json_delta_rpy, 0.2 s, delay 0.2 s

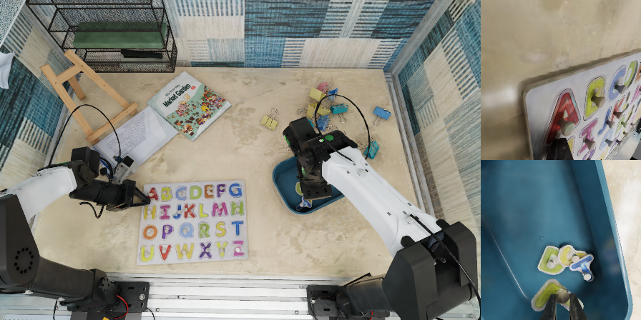R 276 -220 95, 7 -19 -98, -99 -13 -5, 9. L 248 243 18, 3 -65 -76, 6 -76 65, 0. Camera 47 -41 791, 40 2 -92, 2 -100 -1

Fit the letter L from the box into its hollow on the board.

{"right": {"position": {"x": -1.9, "y": 9.1, "z": 8.9}, "rotation": {"roll": -0.5, "pitch": 0.7, "yaw": 8.1}, "grip": 0.02}}
